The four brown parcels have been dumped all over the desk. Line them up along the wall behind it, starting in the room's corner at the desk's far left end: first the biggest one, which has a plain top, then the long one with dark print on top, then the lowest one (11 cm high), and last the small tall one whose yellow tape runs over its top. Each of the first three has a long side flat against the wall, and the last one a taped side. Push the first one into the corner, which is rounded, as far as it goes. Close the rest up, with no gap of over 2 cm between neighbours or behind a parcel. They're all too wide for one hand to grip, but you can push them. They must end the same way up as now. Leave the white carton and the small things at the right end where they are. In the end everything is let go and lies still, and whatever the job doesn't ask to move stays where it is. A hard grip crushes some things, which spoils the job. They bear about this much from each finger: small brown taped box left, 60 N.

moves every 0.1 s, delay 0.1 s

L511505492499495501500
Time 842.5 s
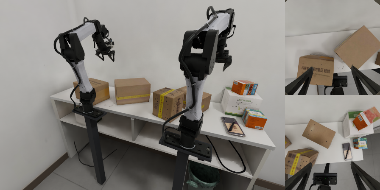C524 R591539424525588541589496454092 L436542505521589541588500453092

L523510484498491502500
L518507486499491501500
L515504486502485500500
L518505484503482500500
L525508478503481500500
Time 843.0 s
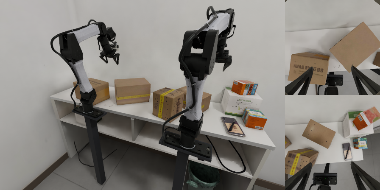C524 R591539424525588541589496454092 L445547498516591537590502457092

L515505486503482500500
L513506488504480499500
L516509486504479499500
L522514481504479499500
L517511488504481499500
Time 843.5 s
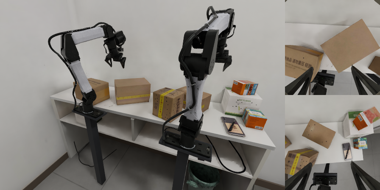C524 R591539424525588541589496454092 L456552489509591540595504470092

L516515488504480500500
L518517485505480500500
L521520481506479500500
L514515487505481500500
L513515486507481499500
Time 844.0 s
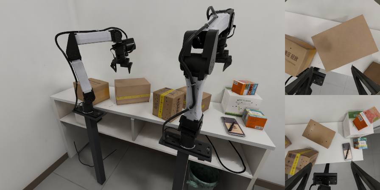C524 R591539424525588541589496454092 L466560480500590543599506487092

L515517483508481499500
L518521478508481499500
L514517485507483499500
L511515487508484498500
L510513487508485498500
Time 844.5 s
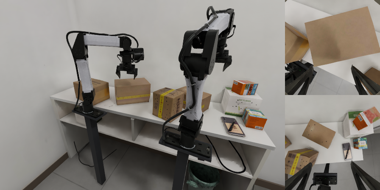C524 R591539424525588541589496454092 L474568471492588548600507504092

L510514486507487498500
L509512489507488498500
L506509492506490498500
L505507494506492498500
L504505495505494499500
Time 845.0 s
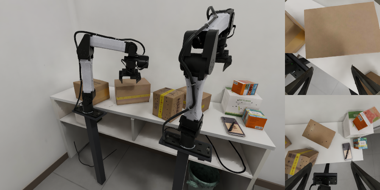C524 R591539424525588541589496454092 L478573464487585551598505517092

L503504496505495499500
L503504496504495500500
L504504496504496500500
L505504496504496500500
L505501498504497499500
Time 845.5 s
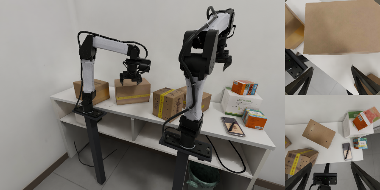C524 R591539424525588541589496454092 L479576462484584552597505523092

L504499500503498499500
L503497501503499498500
L503496502503500499500
L503496502503500499500
L503496502
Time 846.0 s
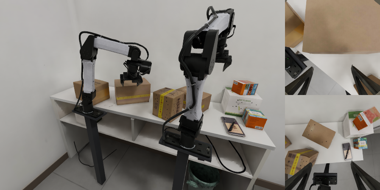C524 R591539424525588541589496454092 L479577461483583552597504525092

L503496502
L503496501
L503496501
L503497501
L502497502
L502497501
L502497501
L502497501
L502497501
L502497501
L502498501
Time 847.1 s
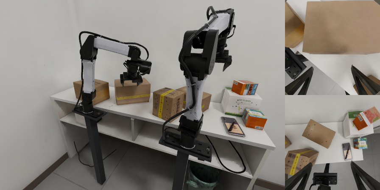C524 R591539424525588541589496454092 L479577461483583554597504525092

L503498501
L502498501
L502499500
L502499500
L502499500
L502499500
L502499500
L502499500
hold
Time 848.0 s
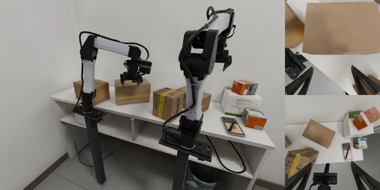C524 R591539424525588541589496454092 L479577462483582554597503525092

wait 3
L500509500501500501500
L499518501502500502500
L498532502502500502500
L493543503501500504500
L490542503501500506500
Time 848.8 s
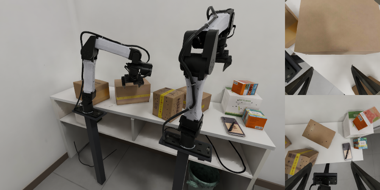C524 R591539424525588541589496454092 L482582462485582556597500525092

L489541507501500506500
L489542512501500506500
L486532519500500506500
L482520526500500506500
L484509525500503508500
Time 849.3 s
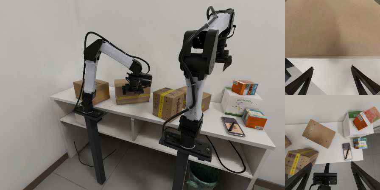C524 R591539424525588541589496454092 L481597465483581556597503526092

L486504520499505509500
L489502520499507510500
L489503522499508511500
L487502528499509513500
L485502532500511514500
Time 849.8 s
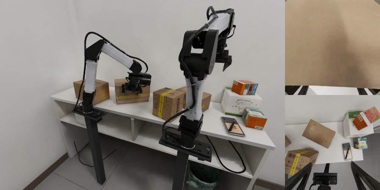C524 R591539424525588541589496454092 L478598473478580556597512521092

L481502530501513514500
L475503526501515514500
L471501523501517514500
L470496523501517511500
L472493525502517510500
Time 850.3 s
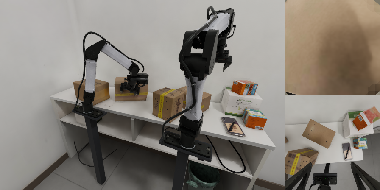C524 R591539424525588541589496454092 L472600482477578558597524507092

L472493527503517511500
L473494528503517511500
L473493530504517511500
L475493531505517511500
L476493532505517510500
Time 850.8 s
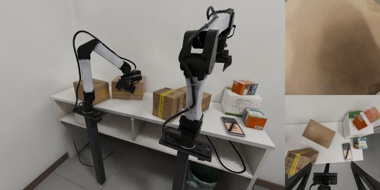C524 R591539424525588541589496454092 L465600491483577561594531487091

L479493530506516509500
L481493529505514508500
L485493525505511506500
L487494521504510504500
L488494518503508503500
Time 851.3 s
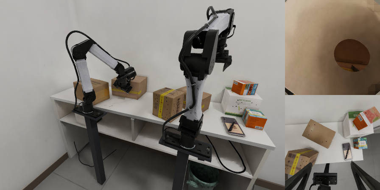C524 R591539424525588541589496454092 L460600500490575566587539469091

L487495518504505502500
L488494516505502502500
L487494515505499502500
L483493503505498502500
L478491490505498502500
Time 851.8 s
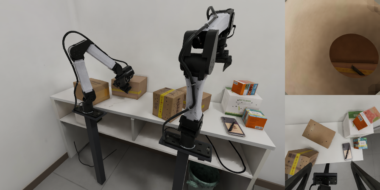C524 R591539424525588541589496454092 L460600501495575565584538462091

L476483479505499503500
L479477470504501504500
L489484478503501501500
R501502502501496500500 L498478486503503503500
R503505504501492499500 L503470489502506508500
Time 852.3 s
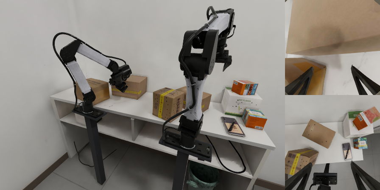C524 R591539424525588541589496454092 L453594493491573567580546461091

R502505505501491500500 L508466492503507506500
R504507507502487499500 L516461496504509506500
R505509509504482499500 L515461495502512511500
R503508507503484499500 L513471498502510509500
R503509508504481499500 L517472500501511510500
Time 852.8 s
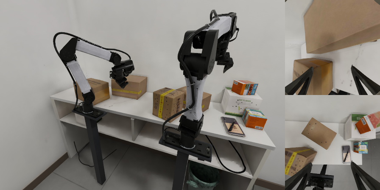C524 R593542425521587544593495465092 L456581489489571569567557452091

R505511510505478498500 L518470499499513514500
R507515510505474498500 L527468501498516516500
R506518510505472498500 L533469504498518516500
R506518510506472498500 L536476507497518517500
R505517510507472497500 L537481509496518517500
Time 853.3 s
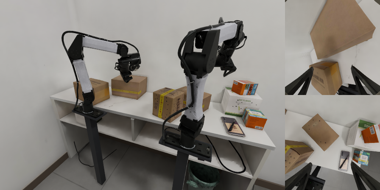C524 R597549427511586550599494488092 L467568489487571570545567441091

R502511509507478498500 L527489508497514513500
R501511508507479498500 L528493509496514512500
R503513507508479498500 L531495512495515513500
R504514506507481498500 L531497512495514512500
R504516506507480498500 L531501513494515512500
